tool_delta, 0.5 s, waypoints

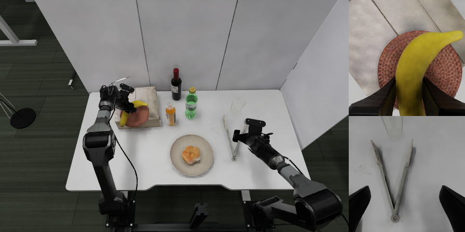R 322 892 436, 13 79 60, 98 0 -21, 99. L -256 915 608, 15 96 25, 87 -1 -48, 34. Camera 1054, -2 85 52, 100 2 0

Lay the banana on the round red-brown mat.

R496477529501498497500 L508481500505500487495
